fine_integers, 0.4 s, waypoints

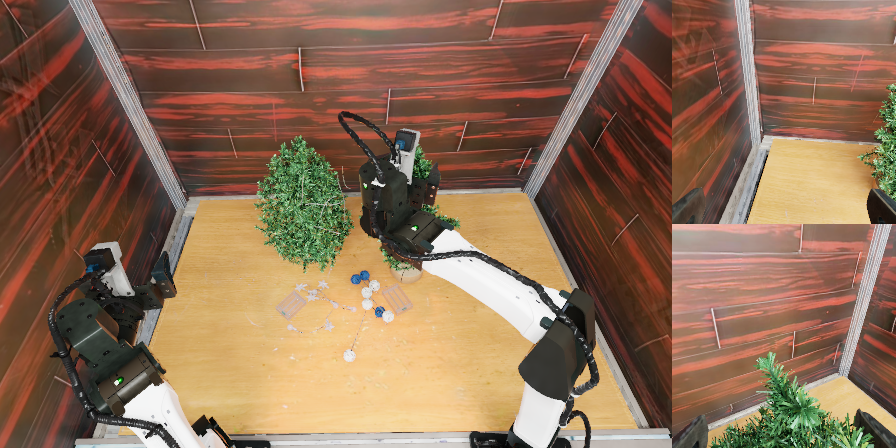R 440 -96 404, 89 -46 -5, -46 -89 4, 90. L 265 421 341, 99 12 -3, 12 -99 -1, 90. Camera -122 47 879, 65 1 -76, -1 -100 -3
43991,-9638,40443,20032,-4466,18923,8957,26509,42053,34090,-21902,-1242,-21163,8995

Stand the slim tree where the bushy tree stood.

44819,-10843,40811,19964,-4574,18944,9060,26508,42054,34080,-21918,-1256,-21160,9054
